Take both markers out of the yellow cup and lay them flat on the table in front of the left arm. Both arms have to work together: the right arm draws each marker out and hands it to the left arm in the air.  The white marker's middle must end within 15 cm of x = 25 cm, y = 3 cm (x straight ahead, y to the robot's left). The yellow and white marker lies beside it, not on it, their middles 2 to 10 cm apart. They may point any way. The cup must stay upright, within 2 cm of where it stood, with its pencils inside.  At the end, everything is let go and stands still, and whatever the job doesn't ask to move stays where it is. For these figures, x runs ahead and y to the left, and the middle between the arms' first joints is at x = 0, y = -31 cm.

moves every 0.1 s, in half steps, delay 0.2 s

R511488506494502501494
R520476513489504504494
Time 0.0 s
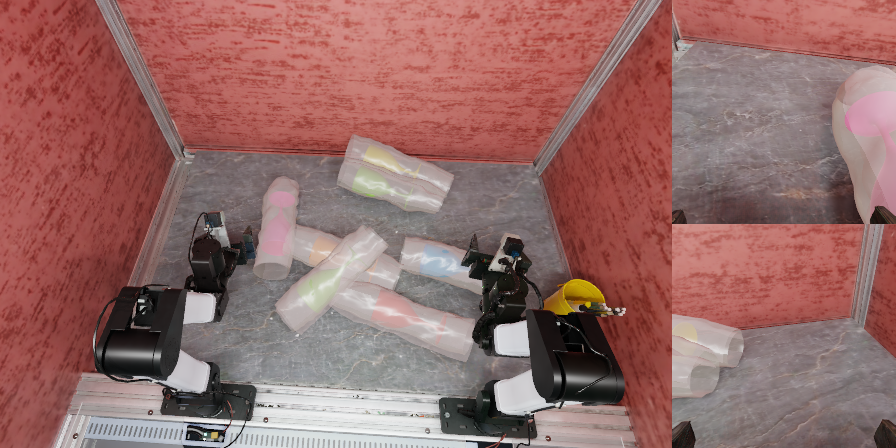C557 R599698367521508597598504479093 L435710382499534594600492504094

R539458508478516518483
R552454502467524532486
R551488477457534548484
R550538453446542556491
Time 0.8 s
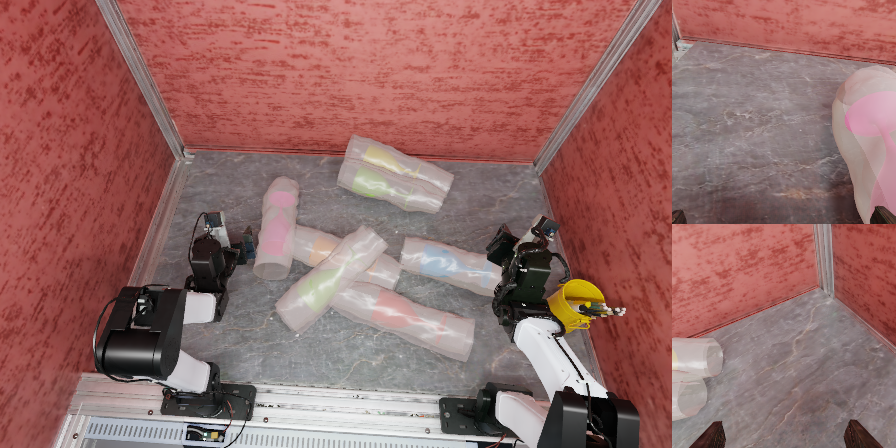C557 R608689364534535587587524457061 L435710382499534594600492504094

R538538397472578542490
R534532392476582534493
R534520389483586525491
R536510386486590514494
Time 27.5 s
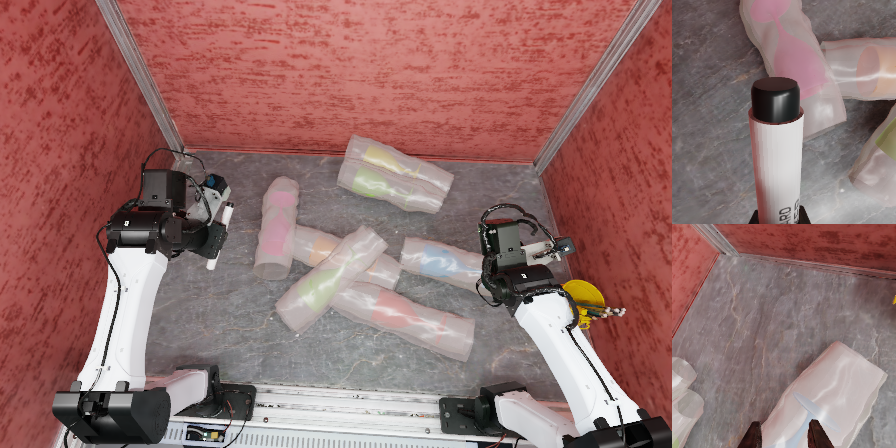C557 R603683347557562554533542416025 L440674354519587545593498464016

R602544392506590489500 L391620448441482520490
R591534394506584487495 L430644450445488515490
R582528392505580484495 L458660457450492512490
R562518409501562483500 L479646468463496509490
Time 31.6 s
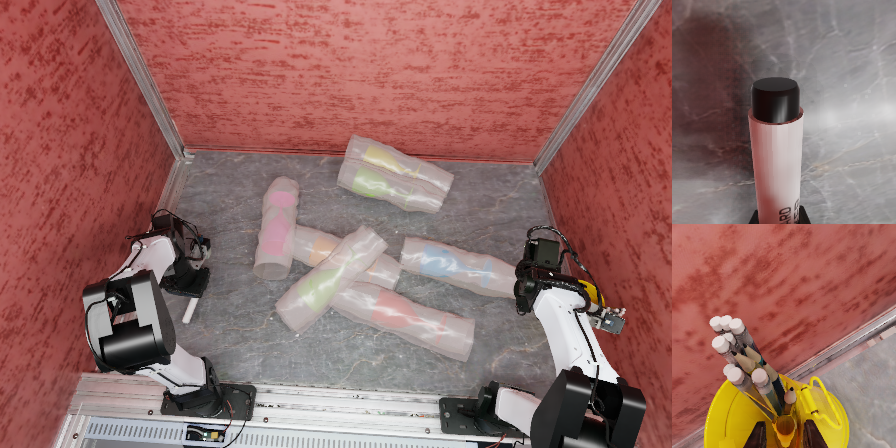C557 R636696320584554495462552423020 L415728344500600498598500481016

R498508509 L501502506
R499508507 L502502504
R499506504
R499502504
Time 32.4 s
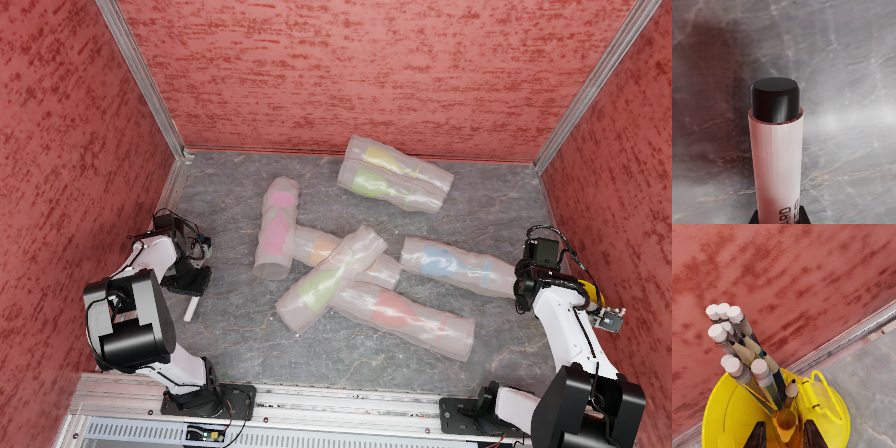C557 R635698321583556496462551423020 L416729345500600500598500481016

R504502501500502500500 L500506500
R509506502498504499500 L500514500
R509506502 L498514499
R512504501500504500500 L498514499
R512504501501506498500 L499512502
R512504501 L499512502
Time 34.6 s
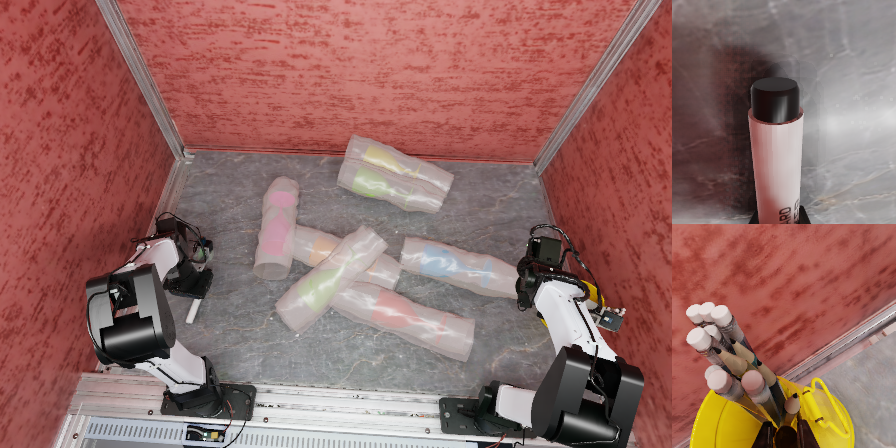C557 R638701321583556492459550424014 L416733345500600499598500481016

R500502500500500500488
R500500500500500500488
R500500500500500500488
R498494499497500500490
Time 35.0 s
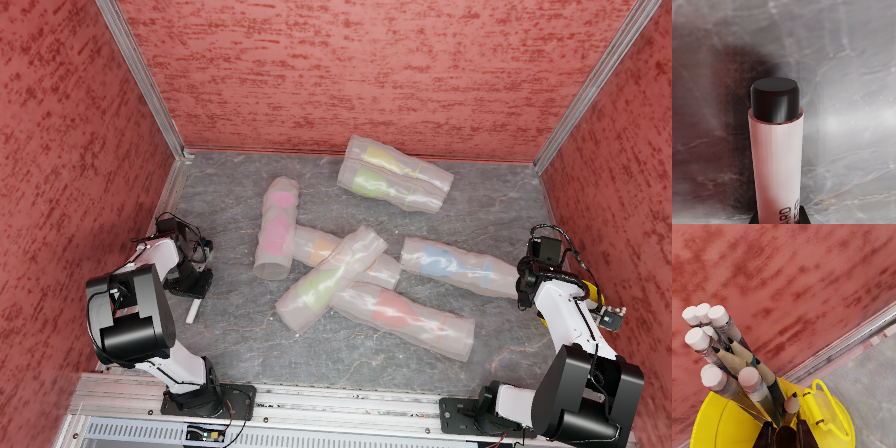C557 R638701321583555492459550424013 L416733345500600499598500481016

R498486496494500501490
R497480495493500502490
R498474493493500502490
R498478493
R498484496
R498490496
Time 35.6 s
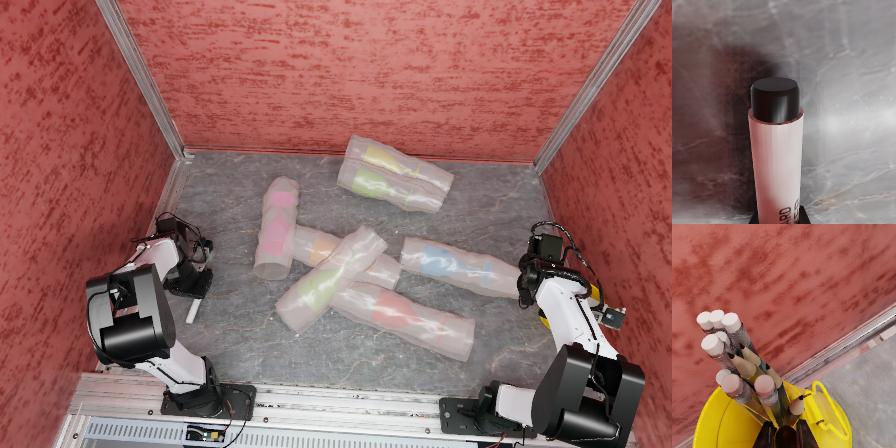C557 R638699321582556490458548423013 L416733345500600499598500481016

R500488497
R498488499
R498488499
R500490500
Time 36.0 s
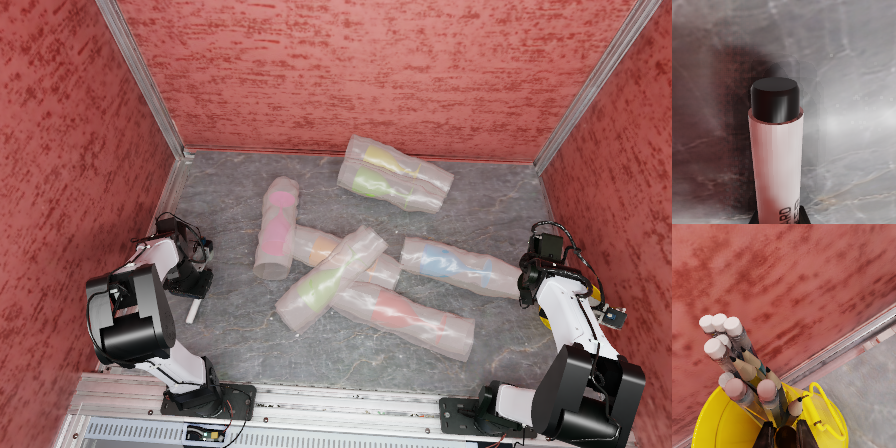C557 R638699321582556489458547422013 L416733345500600499598500481016

R500492500
R500494500
R500494500
R500496500
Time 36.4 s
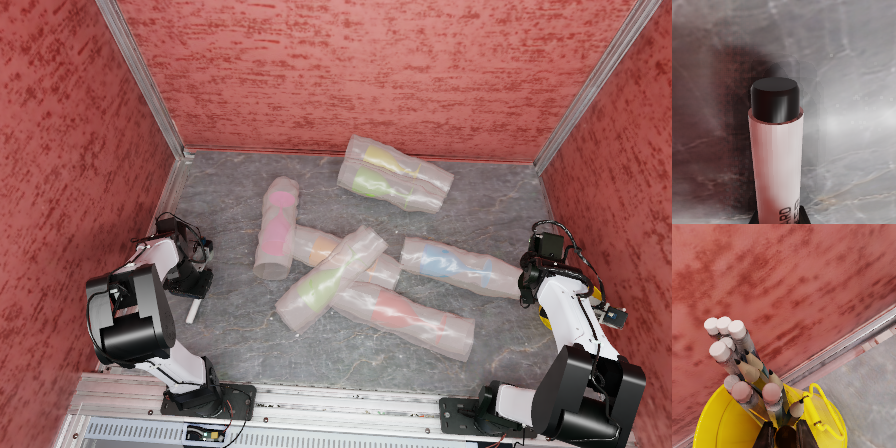C557 R638698321582556489458546422013 L416733345500600499598500481016

hold
hold
hold
R500486497497500500490 L500500500500500500515
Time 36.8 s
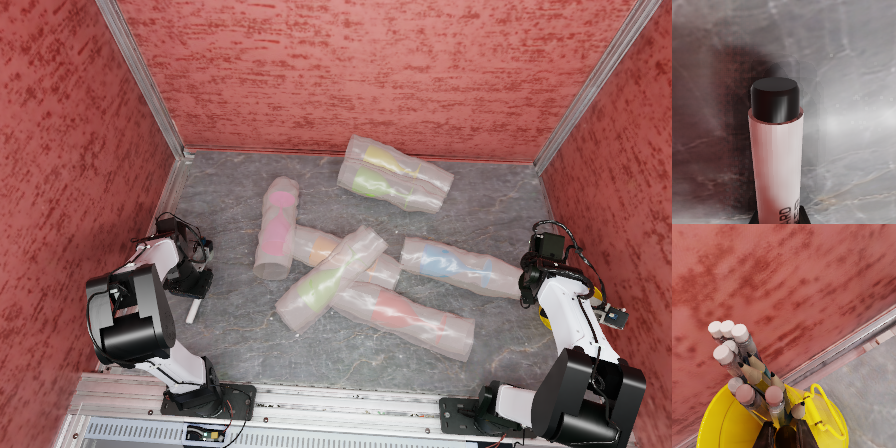C557 R638698321582556490458547422013 L416733345500600499598500481016

R499470494494502501490 L500500500500500500515
R499444489492502501490 L500500500500500500513
R496426482490502503490
R493410469490504503490 L500482500
R492398461490504503490 L500464500
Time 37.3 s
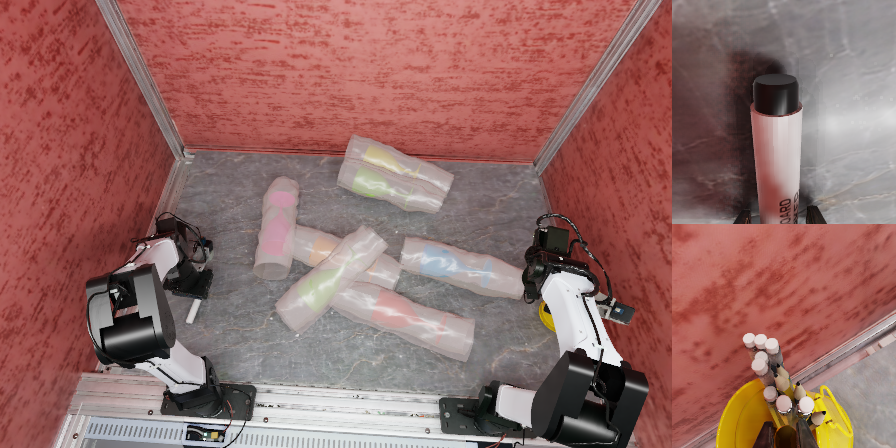C557 R638692321582556489458547422013 L416733345500600499598500481029

R491394460489504504490 L502416501508502499500
R489394459488504503490 L502370507517504498500
R471404495484484508490 L507334511528508494500
R451414530481466511490 L512326504530510491500
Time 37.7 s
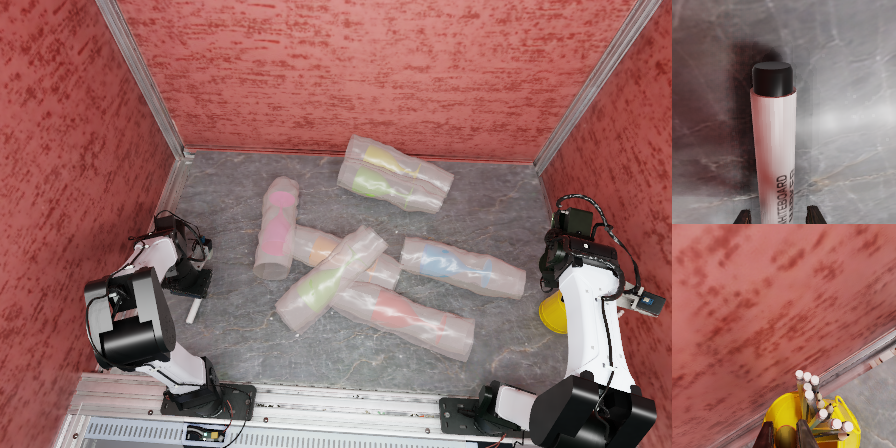C557 R638673319582556490457548424013 L416727345500600501598500480029

R432448566478446516490 L519332492528512487500
R419482587474432517490 L529338489527514485500
R415512589470424515490 L556348490533520480500
R411518590476420511490 L582356493541524477500
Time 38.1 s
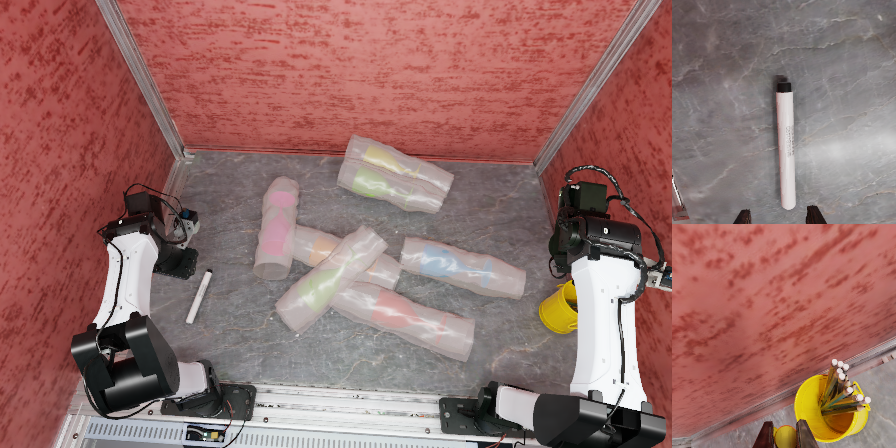C557 R631656325582558503470548417013 L416700349502598521597503477030

R407516592482418506490 L619382494549530473500
R403510591488416503490 L645398500555536472500
R399508586491416498490 L665426507558536469500
R395508585494416495490 L666448516557532466500
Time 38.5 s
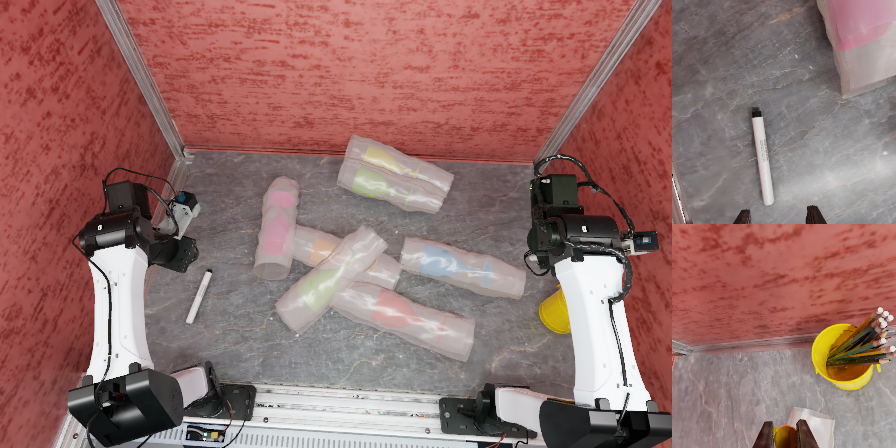C557 R618656337572563527503537407013 L428679348515590540594500465030

R389508580496416492490 L665462526558528465506
R385504578500414490490 L662460536561524464506
R382498570506414487490 L662452543567520463505
R379492563510416485490 L658442548570516463500
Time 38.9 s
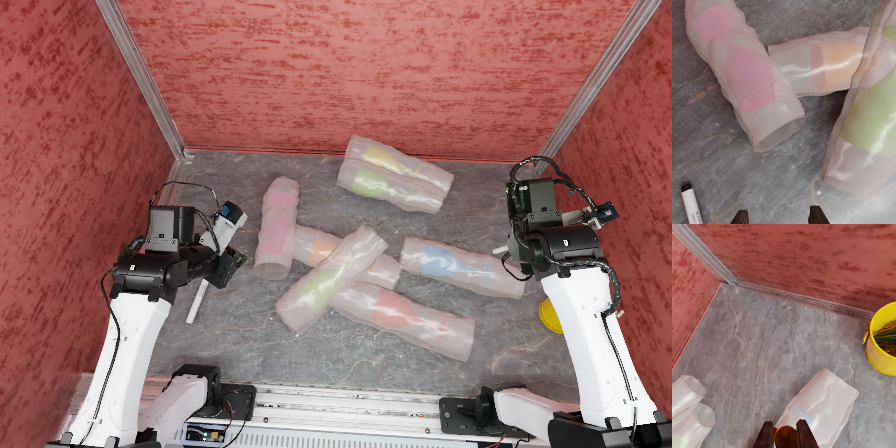C557 R603657347557564552542532415013 L456676345538576553582498443033

R373486555514416483490 L657432552572514460500
R371482551516416480490 L658424555575514457500
R368480541520416478490 L659416554575514452500
R368476536523418477490 L663412549577516451500
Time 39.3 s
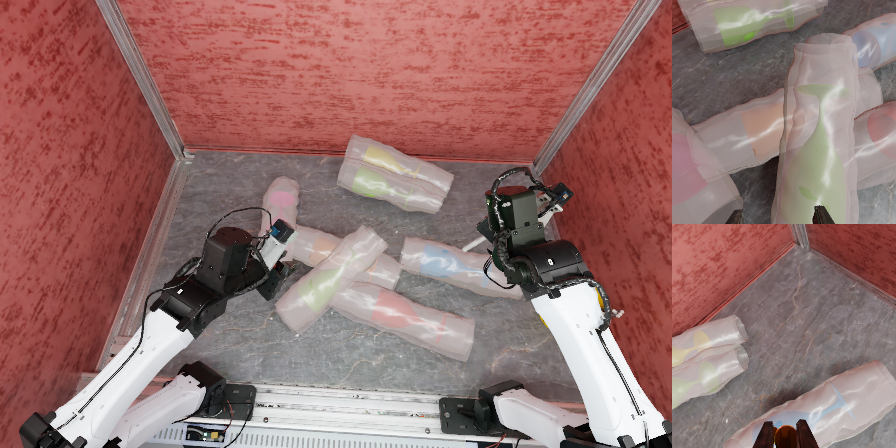C557 R587656354535559572575529440013 L483678344558557559569504428036

R366470525529420477490 L660404542576516448500
R365464516534420476490 L655394536575518447505
R367460505540422475490 L631390527571516449505
R368456496543422475490 L609388520565514452500
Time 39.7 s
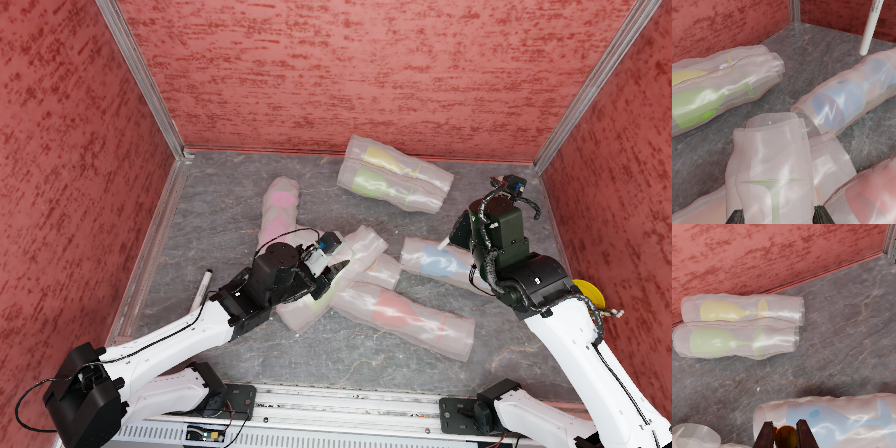C557 R569654356510551585595521476013 L509680348573534559559513420037

R375452491543428478490 L576388514555510456500
R382452489543432481490 L553390511545506462500
R405458491537446486490 L529396508535502469500
R424466493530458491490 L516408505528500474500
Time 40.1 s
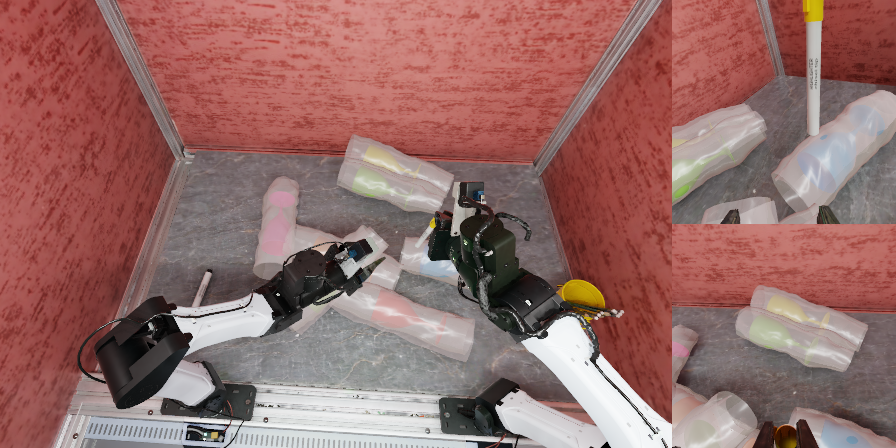C557 R552651354483539591599509515013 L526679350581513557553523418041

R448472498522472497490 L509428502520500480500
R463480499517482501490 L506442502515500484500
R474484500512488504490 L506450502513500487500
R477488500509490505490 L506452502513500487500
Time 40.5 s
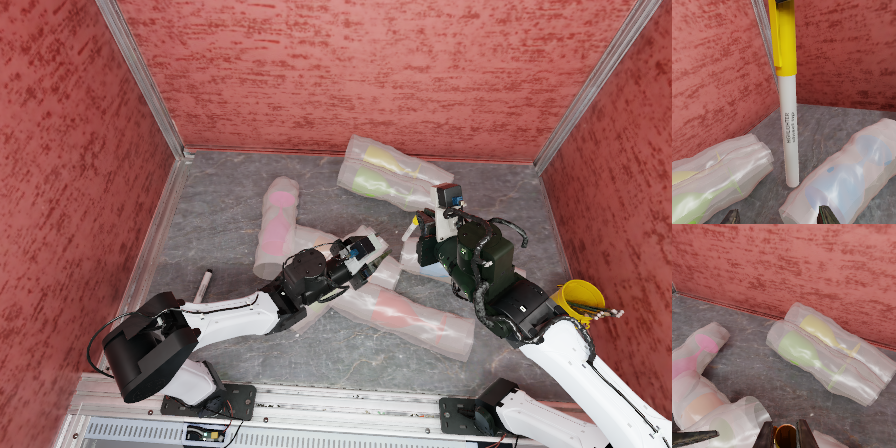C557 R544648353470531590595500532013 L528673351582503557554526420041

R479490501508492506490 L506458502511500489500
R479490501508492506490 L504472501506500492500
R482490501506494505490 L502488501
R489490501506496505490
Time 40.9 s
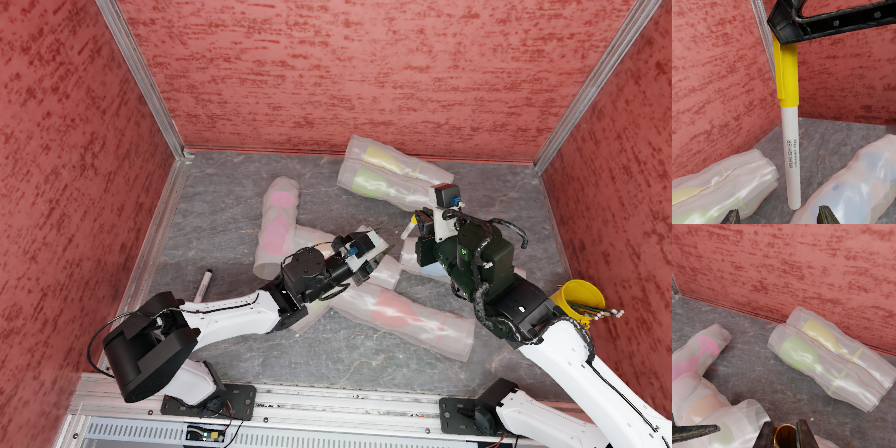C557 R543647353468530590594499534013 L529667351582496556555527421041

R493490502505498504490
R498496503
hold
hold
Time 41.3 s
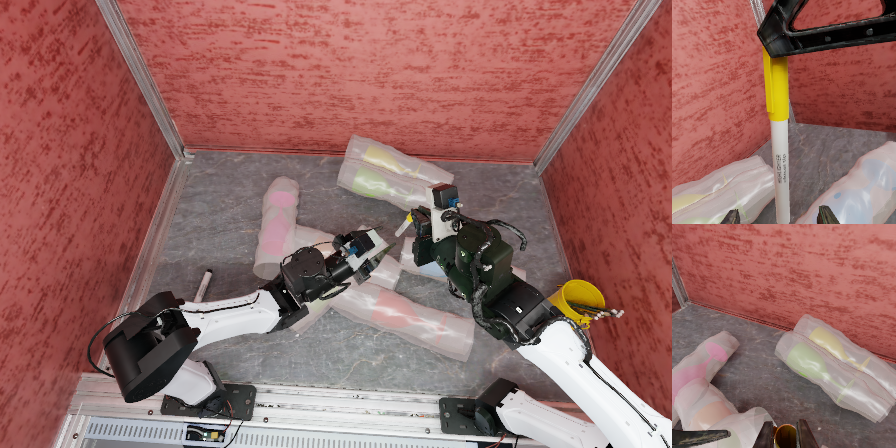C557 R541646354465526590593500536013 L529666351582495556555527421041

R502504501
R500504500
R500504500
R500504500
R500504500
R500504500
R500504500
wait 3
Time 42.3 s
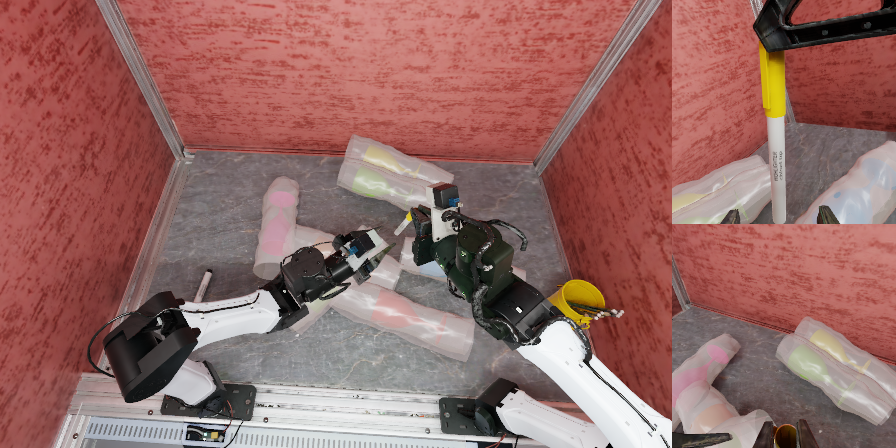C557 R541646354465526590593500536013 L529666351583495556555527421041

hold
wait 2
L514492508
L528482517
L523486516
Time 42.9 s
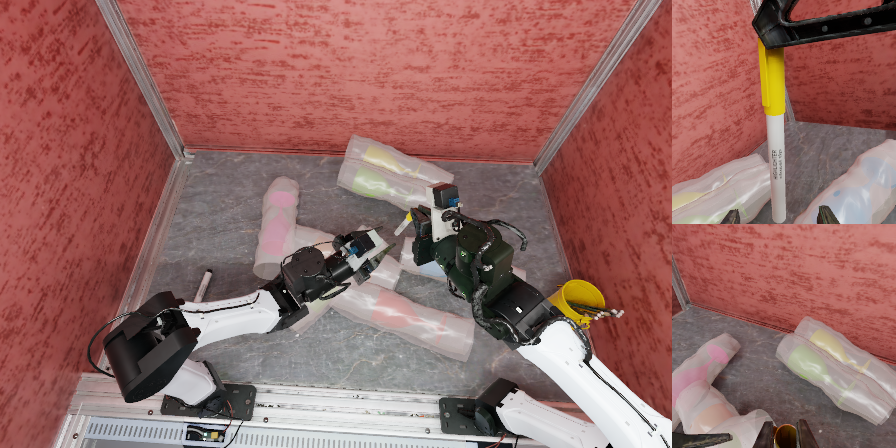C557 R541646354465526590593500536013 L529666351583496556555527421041

L524492514498500499493
L521502512497500500493
L527502514496500502495
L524498511
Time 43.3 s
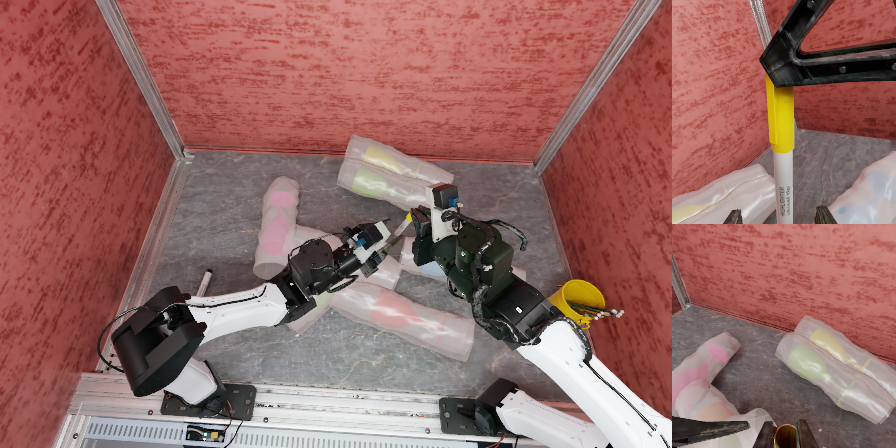C557 R541646354465526590593500536013 L533663354582494556556527421036

L519496508
L515500504
L513506506496500499491
L515508507496500499491
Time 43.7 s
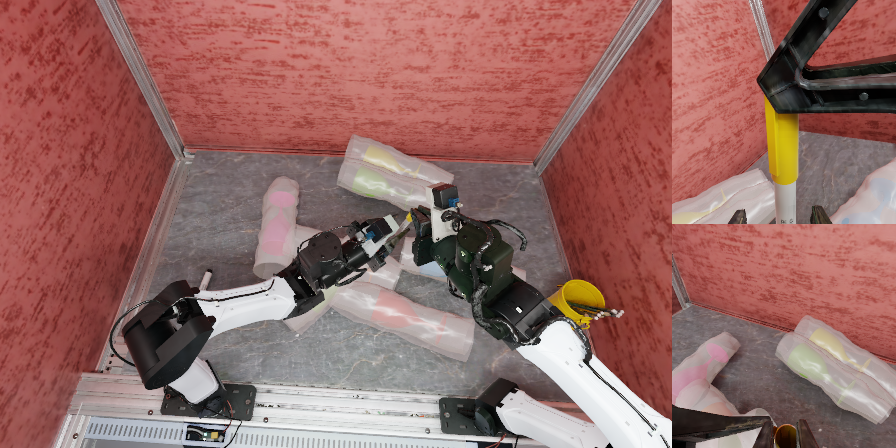C557 R541646354465526590593500536013 L537662356582494556556527421034

L517506508496500499495
L515504507
L509502502
L506504499
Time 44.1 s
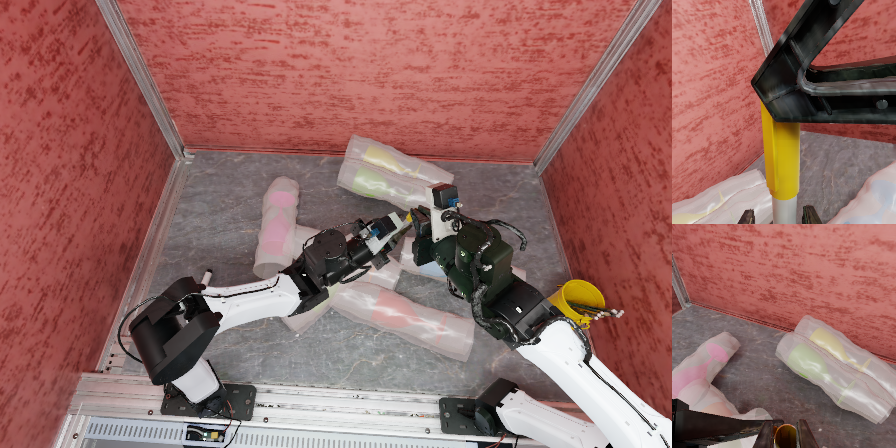C557 R541646354465526590593500536013 L539662358582495556556526421026

L504504498
L502504497
L502504497
L502504497
L502504497
L501504498
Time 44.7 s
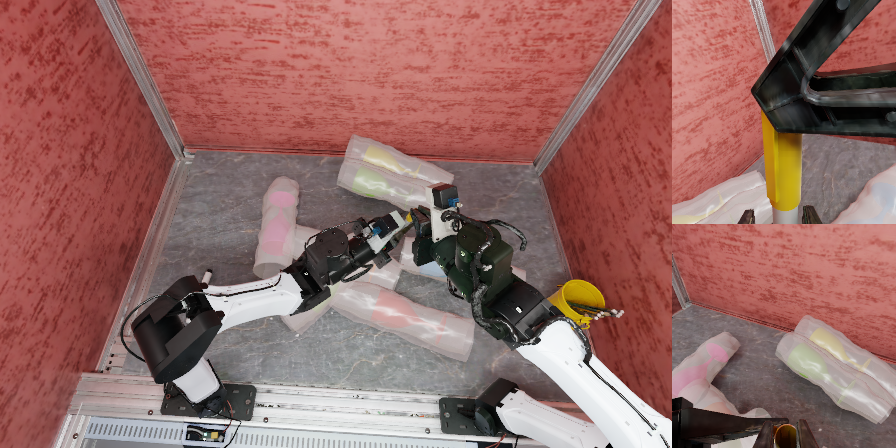C557 R541646354465526590593500536013 L539662358582495556556526421026

hold
hold
hold
L500502500502500501475
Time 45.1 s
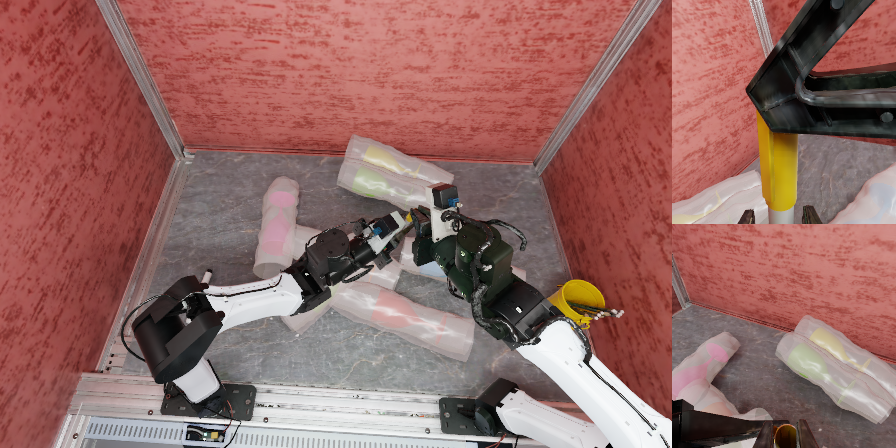C557 R541646354465526590593500536013 L540662358582495556556525421026

L500502500502500501474
L500502500502500501490
L500502500502500501491
L500502500502500501491
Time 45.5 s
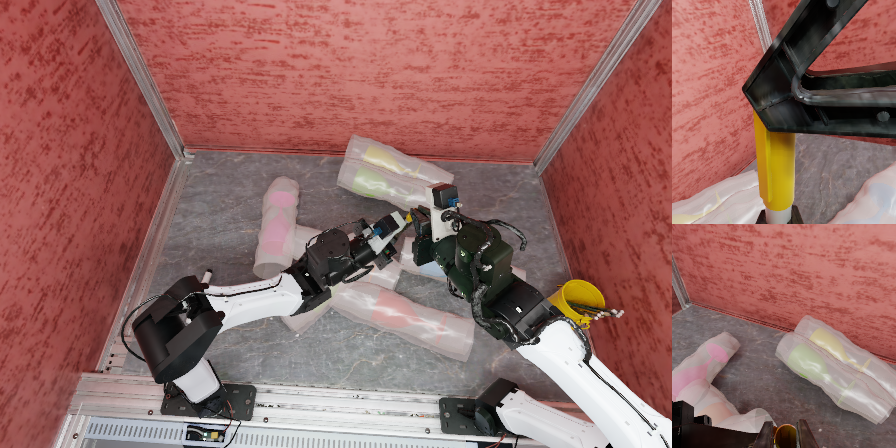C557 R541646354465526590593500536013 L540662358582495556556525421010

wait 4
R500500500500500500518
R500500500500500500518
R500500500500500500515
hold
L498494499
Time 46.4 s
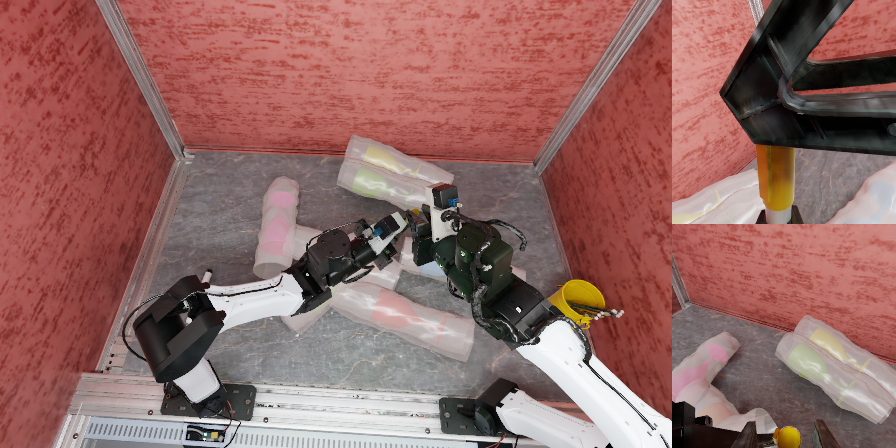C557 R541646354465526590593500536030 L540663358582496556555525421010

L498494499
L498496499
L498496499
R504494488 L498496499
R509488476 L498496499
R524476453 L481496498493498502491
R541464435 L465496496487494507491
R556462435 L420496488469488517491
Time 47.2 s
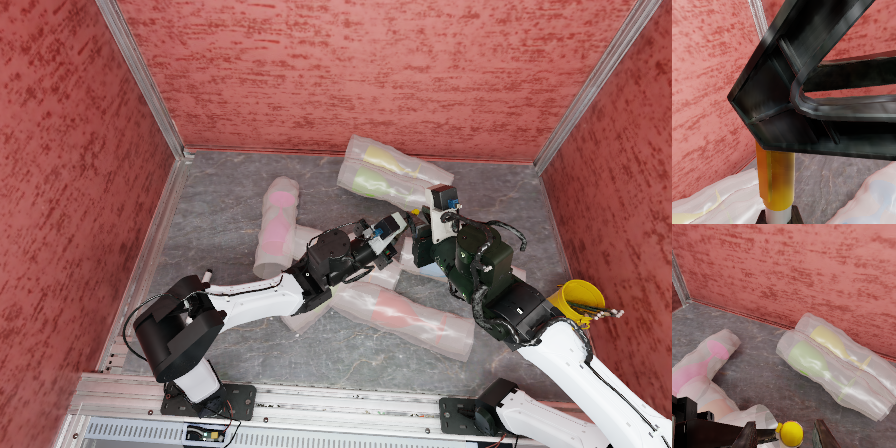C557 R541647352465528589593499537030 L540663358582496556555526421010

R563468445 L383494484454482523491
R552480462 L349502485441474530491
R538486474 L336524486432470538491
R520488485 L334554484423470546491
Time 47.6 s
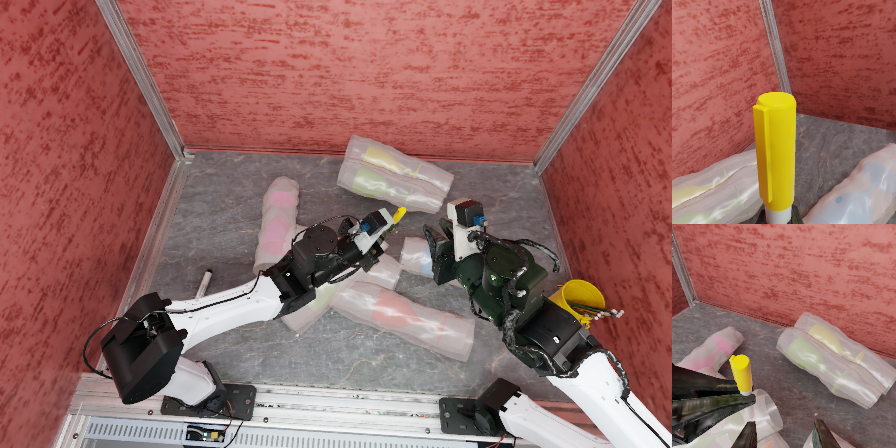C557 R548642343464526590593500537030 L529658355580507560558520421010

R509486489 L334564479419468548491
R505484494 L327574471417468547491
R505480494 L324578458415468543491
R505478497 L322582452418468540491
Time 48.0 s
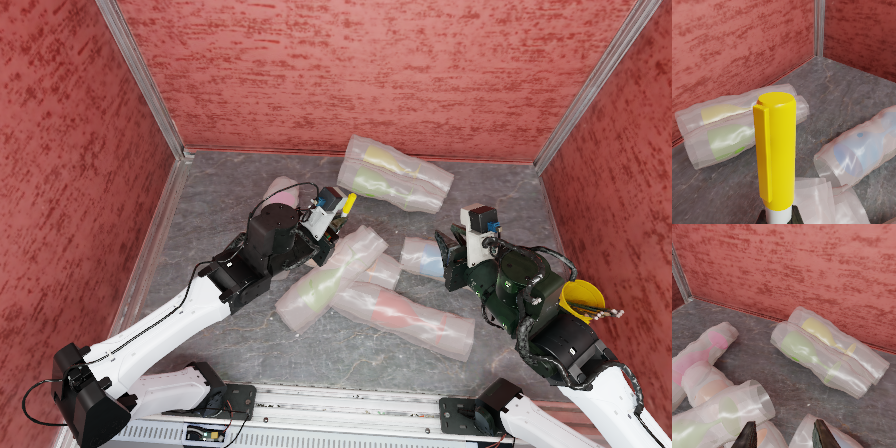C557 R552643340465527590593500536030 L504657356565537567569509428010

R505478497 L324578446420466537491
R505478497 L328578441423468533491
R502486497 L333574440427468532491
R501494498 L340584441428470530491
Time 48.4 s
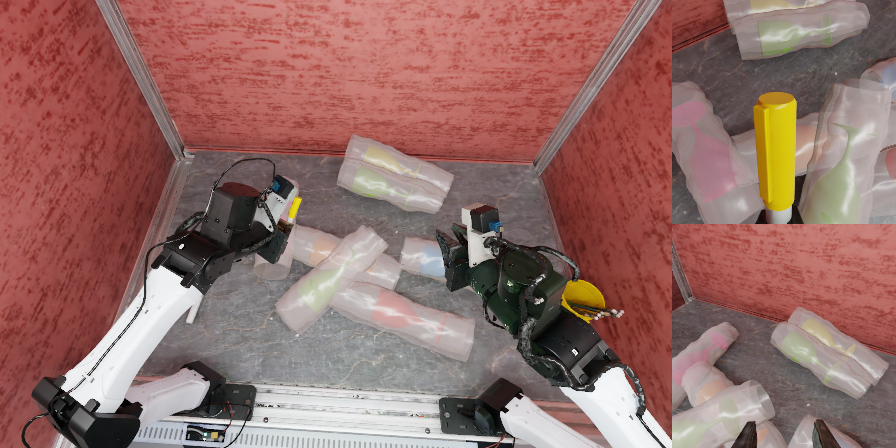C557 R552641340465527590593500536030 L475665355541569560583500444010

L348588441431472527491
L364600444433474524491
L377606449438476520491
L405628453445482518491
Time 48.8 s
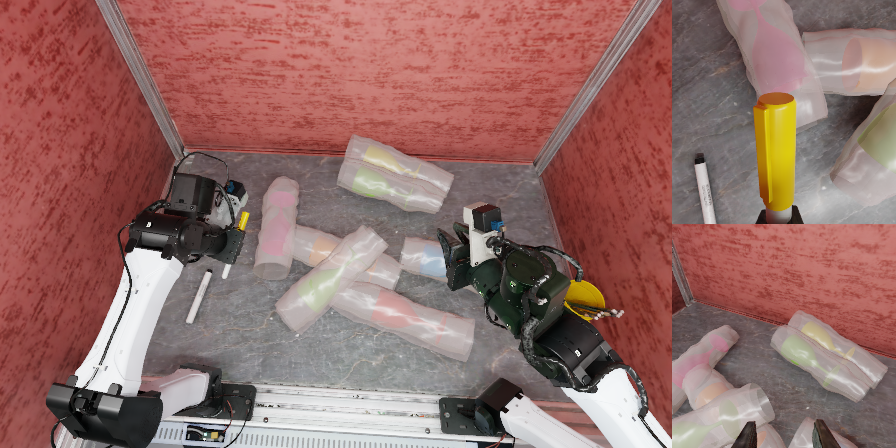C557 R552640340465526590593500537030 L448677352517590541593498465010

L422650457448486518491
L453660466456490514491
L471658482469494511491
L482640494481494508491
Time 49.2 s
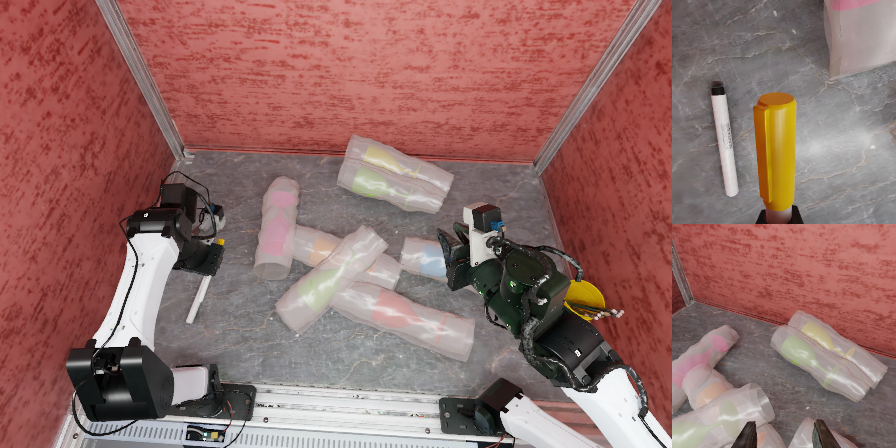C557 R552640340465526590593500537030 L433698346506599515597498476010

L486626499487494507491
L489596507493494505491
L492578507495494503491
L495552503498494503491
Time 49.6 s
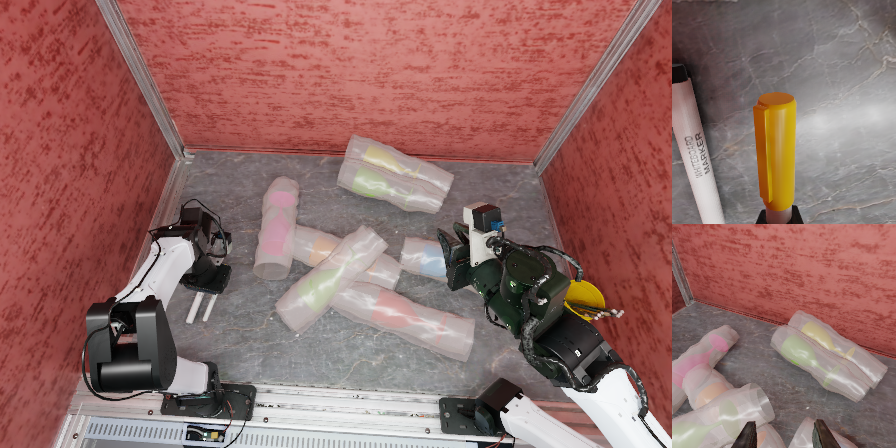C557 R552640340465526590593500537030 L430721344502600502597498477010

L496540499496494502491
L496530492496496502491
L497528488494496501491
L499520482492496501491
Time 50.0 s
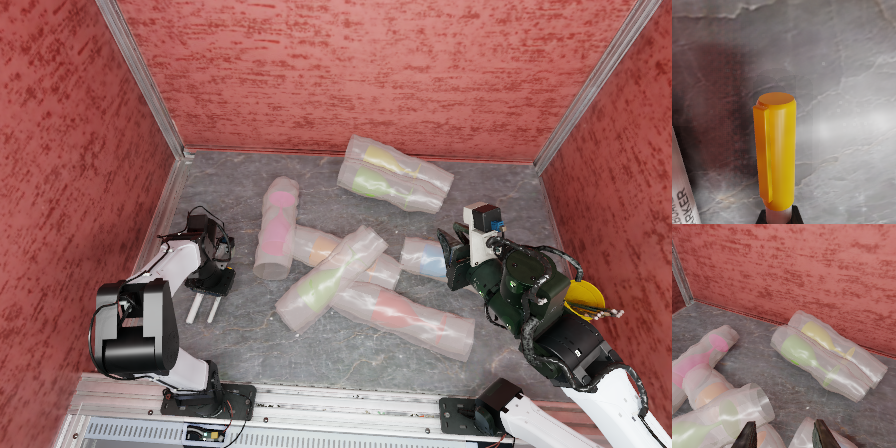C557 R552640340465526590593500537030 L430730346501600503598500478010

L499514482490496500491
L499510479490496500491
L499508479490496500491
L500508477490496500491
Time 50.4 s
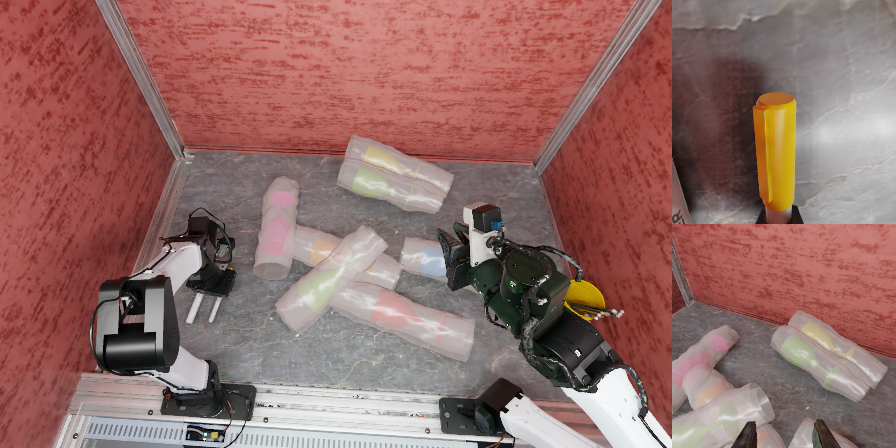C557 R552640340465526590593500537030 L430732347501600505598500478010

L500508474487496500491
L499508476487496500491
L499506479490498500491
L500502484493498499491
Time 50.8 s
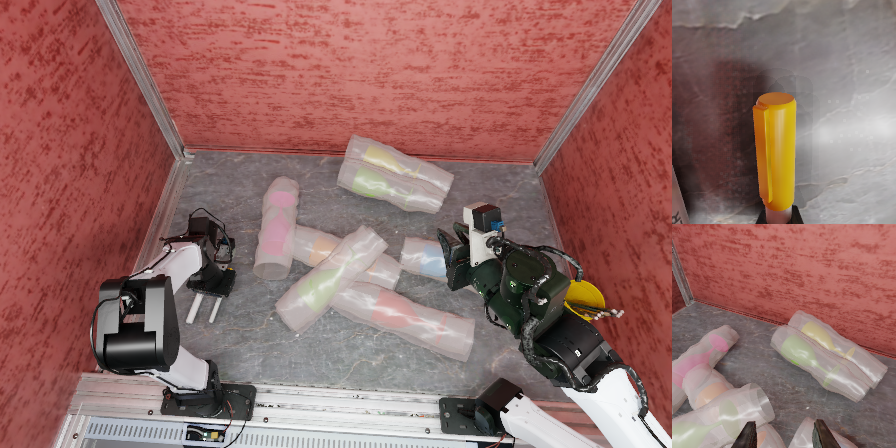C557 R552640340465526590593500537030 L430732347501600504598500479010

L500500490
L499498494
hold
hold
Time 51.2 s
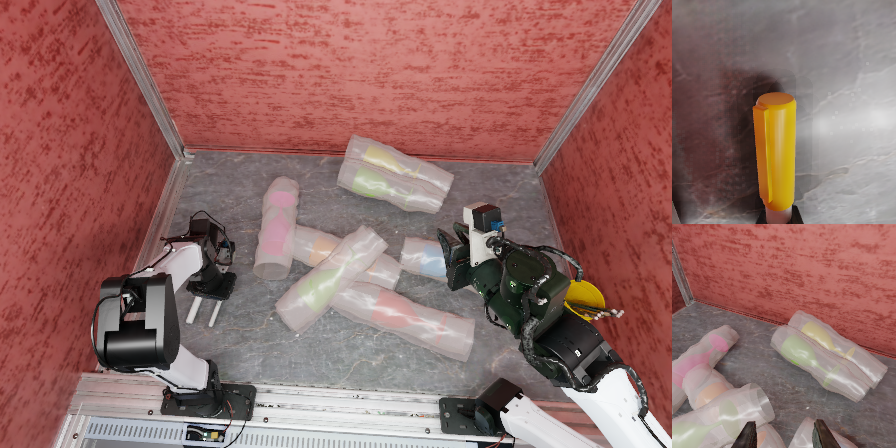C557 R552640340465526590593500537030 L430733344501600500598499480010

hold
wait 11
L500498503502500501516
L500498503502500501516
L500498503502500501513
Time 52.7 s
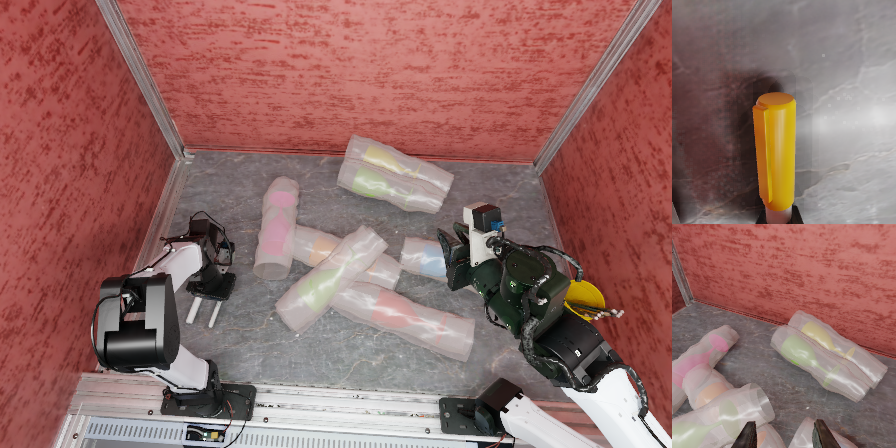C557 R552640340465526590593500537030 L430733344501600499598499480011

hold
hold
hold
L502484501
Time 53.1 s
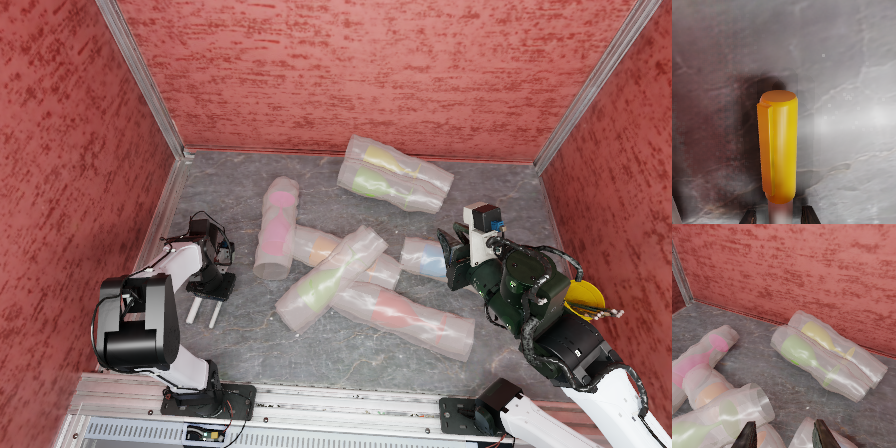C557 R552640340465526590593500537030 L430733344500600499598499480024

L502468501
L502430501500502500510
L500396503500502500510
L501388498498502499510
L501398486494502498505
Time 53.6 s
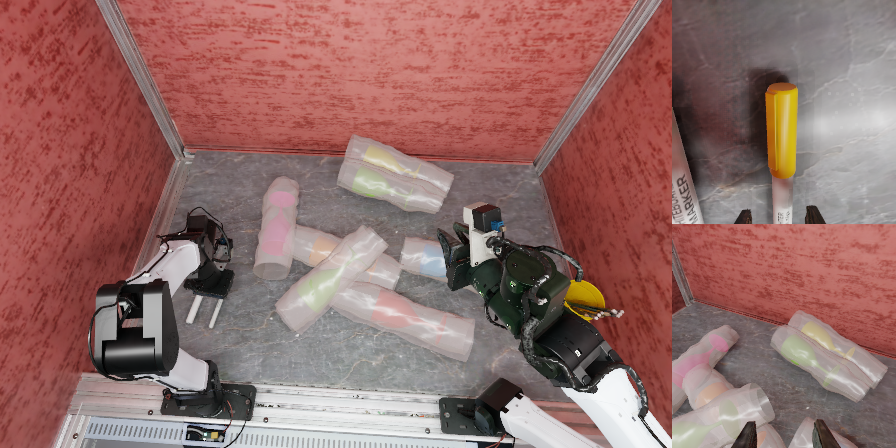C557 R552640340465526590593500537030 L429727345500600502598500481031

L504434472487502497500
L503458470486502499500
L503480474487502500500
L502488484491502498500
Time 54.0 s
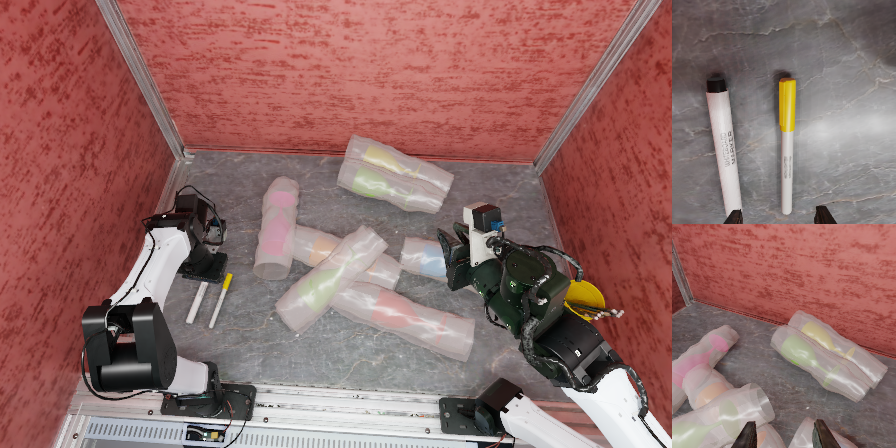C557 R552640340465526590593500537030 L429711347500600505598501481038

L502492491
L501494498
L502494501
L502494501
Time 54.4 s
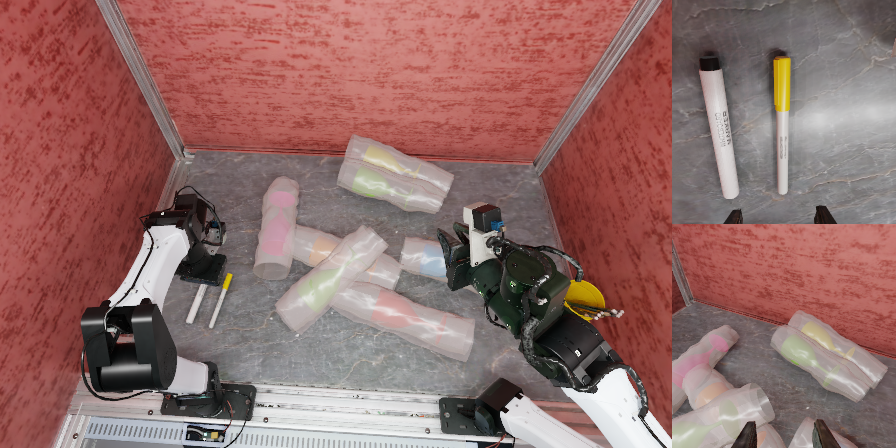C557 R552640340465526590593500537030 L429710344500600500598500481038

L500496500
L500498500
hold
hold
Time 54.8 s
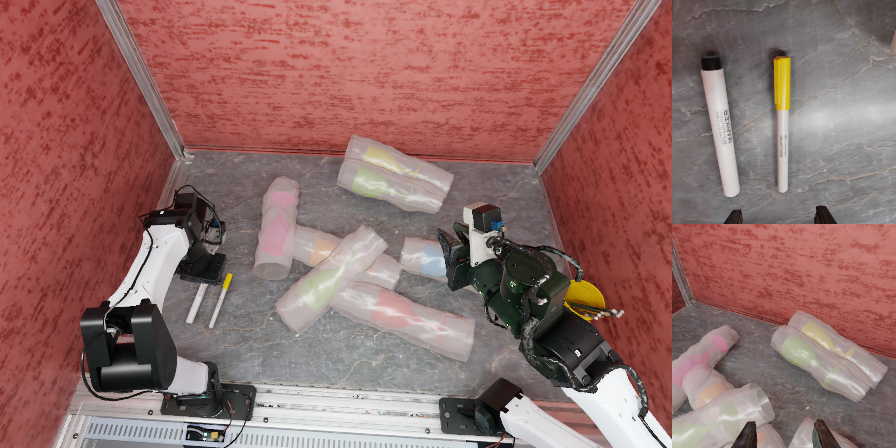C557 R552640340465526590593500537030 L429709344500600500598500481038

hold
hold
hold
hold
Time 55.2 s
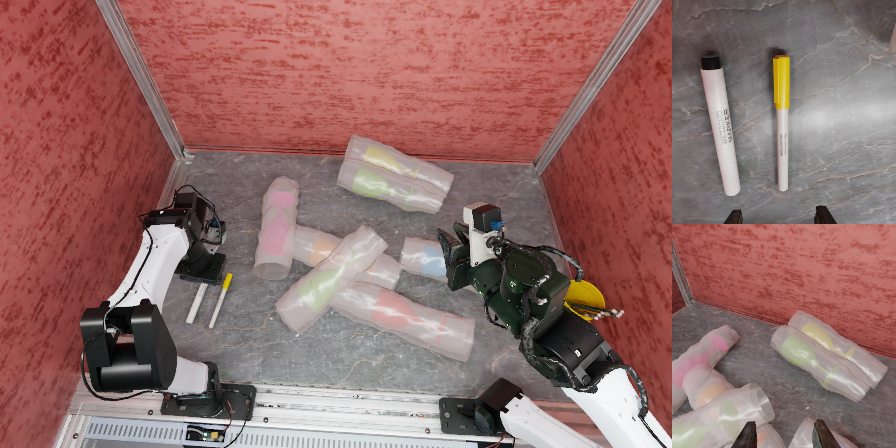C557 R552640340465526590593500537030 L429709344500600500598500480038

hold
hold
hold
hold
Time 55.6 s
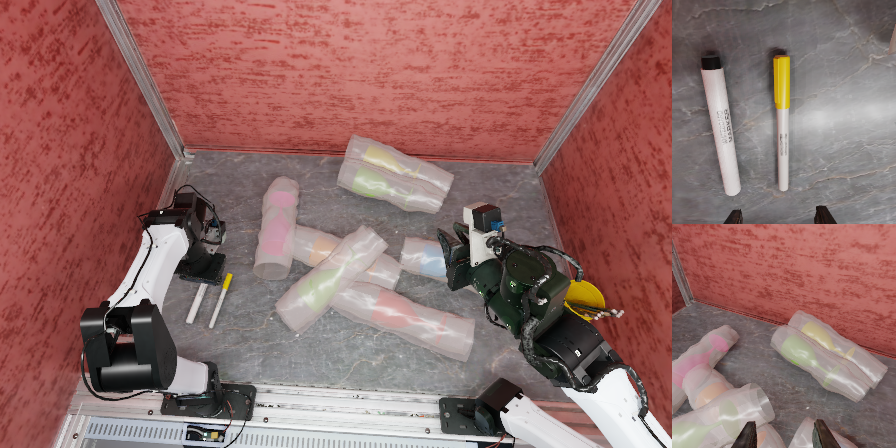C557 R552640340465526590593500537030 L429709344500600500598500480038

hold
hold
hold
hold
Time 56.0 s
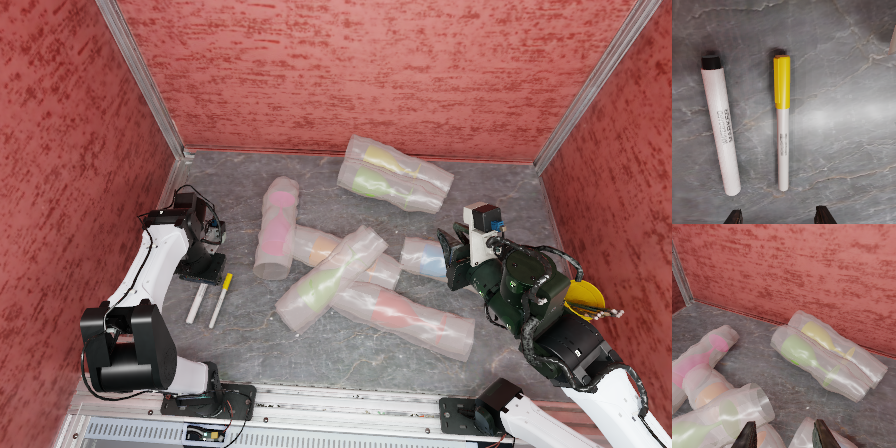C557 R552640340465526590593500537030 L429709344500600500598500480038

hold
